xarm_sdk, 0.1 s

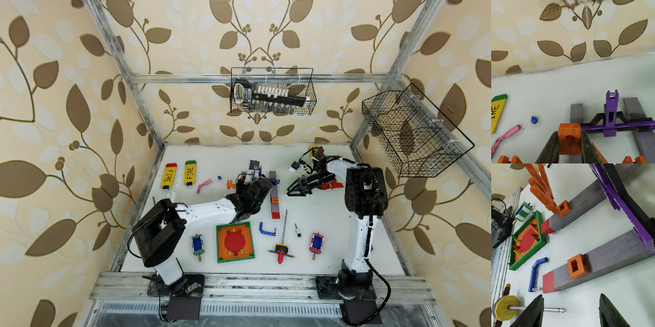R 362 -142 89, -15 86 -48, 78 -20 -59, 48. L 369 43 198, 94 7 -34, 1 -98 -19, 18. Camera -124 31 871, 64 3 -77, 2 -100 -2
right.set_servo_cartesian([362.1, -141.5, 89.2, -129.0, -40.1, 37.3])
right.set_gripper_position(426)
left.set_servo_cartesian([368.9, 43.1, 198.1, -151.3, -67.3, -26.2])
left.set_gripper_position(160)

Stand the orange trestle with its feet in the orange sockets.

right.set_servo_cartesian([355.3, -140.7, 96.4, -123.5, -39.3, 32.9])
right.set_gripper_position(433)
left.set_servo_cartesian([357.7, 22.9, 211.4, -167.8, -77.0, -9.6])
left.set_gripper_position(0)
